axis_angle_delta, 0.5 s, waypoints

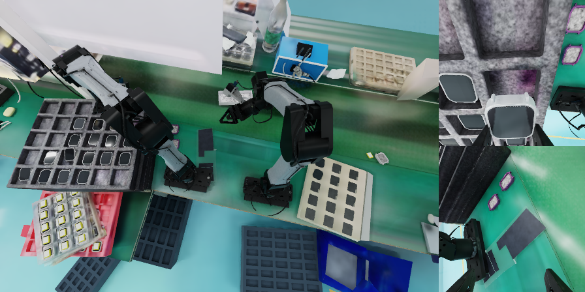R 236 50 129, -24 76 -60, 67 -32 -67, 68. L 123 410 196, -15 0 -99, 10 -99 -2, 41. Camera -120 14 765, 34 6 -94, 17 -98 0

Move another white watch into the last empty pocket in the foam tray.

right position: 0.0 0.0 0.0; rotation: 0.88 -0.15 0.46 0.1; gripper: 6.8
left position: 0.4 0.3 -1.5; rotation: -0.51 0.81 0.27 4.1; gripper: 3.6
